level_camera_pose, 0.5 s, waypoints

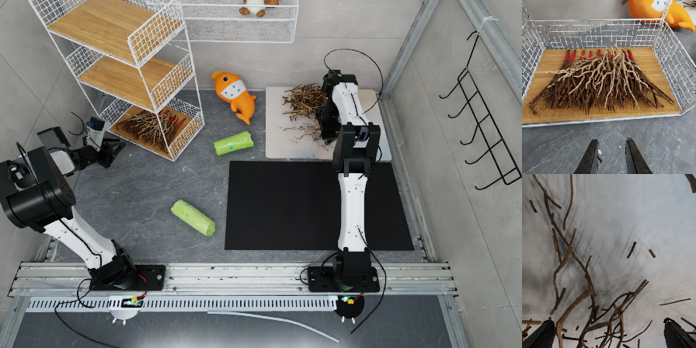R 254 855 684, 1 100 5, 11 4 -99, 86. L -438 789 575, 49 45 75, 84 -2 -54, 23. Camera 891, 2 86 51, 100 -3 0
R563714421501600505511504401086 L391697394549545575584498446023

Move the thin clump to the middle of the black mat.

R564717425500599512512512401070 L391697394548545575585498447024
